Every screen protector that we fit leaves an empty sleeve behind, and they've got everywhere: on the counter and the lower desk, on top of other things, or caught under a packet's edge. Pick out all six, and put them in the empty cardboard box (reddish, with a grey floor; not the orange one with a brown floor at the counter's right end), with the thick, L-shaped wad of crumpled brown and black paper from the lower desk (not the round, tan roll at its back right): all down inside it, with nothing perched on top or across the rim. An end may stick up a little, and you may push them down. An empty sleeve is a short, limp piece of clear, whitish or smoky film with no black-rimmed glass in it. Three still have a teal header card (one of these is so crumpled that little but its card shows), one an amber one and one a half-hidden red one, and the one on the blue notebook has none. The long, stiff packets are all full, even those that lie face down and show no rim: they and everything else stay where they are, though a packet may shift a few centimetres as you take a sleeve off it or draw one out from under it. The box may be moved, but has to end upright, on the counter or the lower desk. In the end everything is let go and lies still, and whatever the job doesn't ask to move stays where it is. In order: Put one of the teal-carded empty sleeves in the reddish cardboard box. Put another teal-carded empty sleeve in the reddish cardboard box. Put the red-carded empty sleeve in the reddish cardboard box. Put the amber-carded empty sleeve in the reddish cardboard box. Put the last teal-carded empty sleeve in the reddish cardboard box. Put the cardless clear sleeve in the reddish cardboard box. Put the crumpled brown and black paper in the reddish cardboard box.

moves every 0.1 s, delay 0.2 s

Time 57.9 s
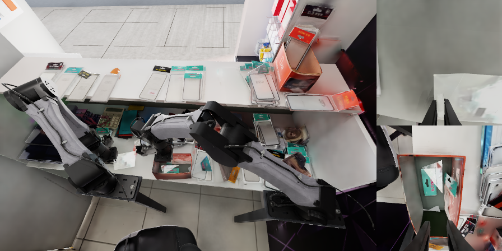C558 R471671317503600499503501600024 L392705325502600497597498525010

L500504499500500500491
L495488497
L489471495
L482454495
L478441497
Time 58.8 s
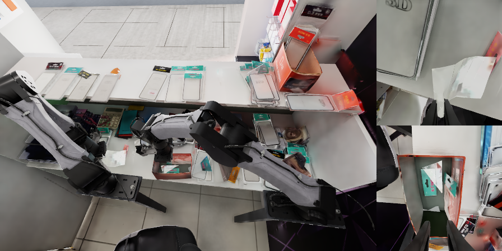C558 R471671317503600499503500600024 L383685327498600502596502527009

L526452478490512494491
L523475479491509493491
L518493481491505494491
L513496485493504495491
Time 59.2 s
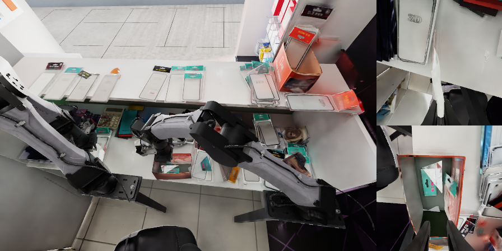C558 R471671317503600499503500600024 L385668326499600500598501519009

L509496489495503497491
L508496492497503498491
L505496494498503499491
L503496497
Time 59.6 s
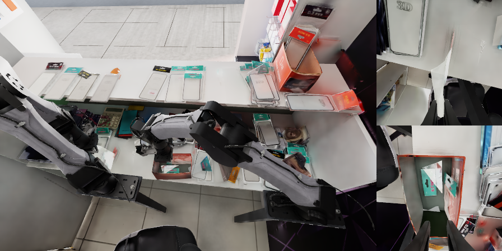C558 R471671317503600499503500600024 L388669323503600495598498518009

L500496501
L498497502
L499498502
hold
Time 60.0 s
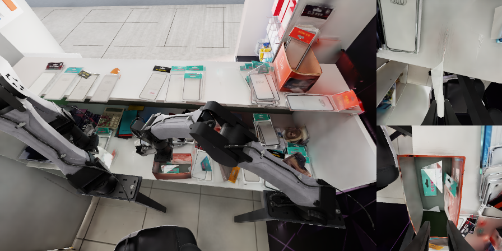C558 R471671317503600499503500600024 L389668322503600494599498516009

hold
hold
hold
hold
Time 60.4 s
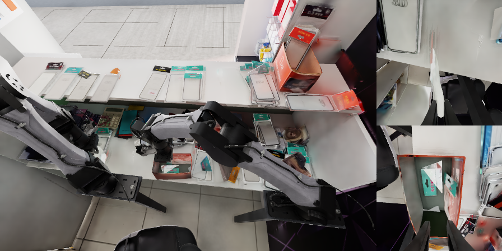C558 R471671317503600499503500600024 L389667322503600494599498516009

hold
hold
hold
hold
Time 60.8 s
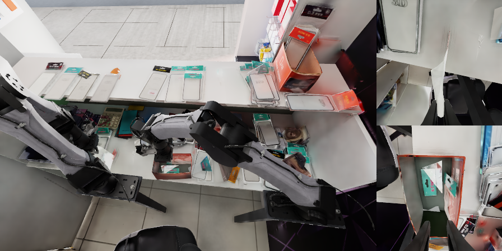C558 R471671317503600499503500600024 L389667322503600494599498516009

hold
hold
hold
hold
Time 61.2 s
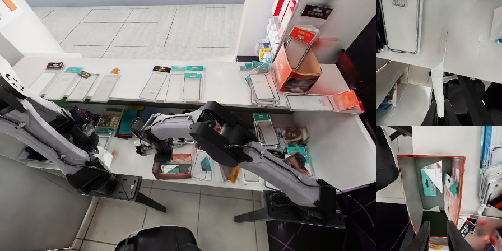C558 R471671317503600499503500600024 L389667322503600494599498516009

hold
hold
hold
hold
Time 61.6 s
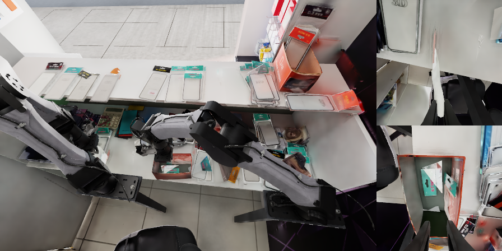C558 R471671317503600499503500600024 L389667322503600494599498515009

hold
hold
hold
hold
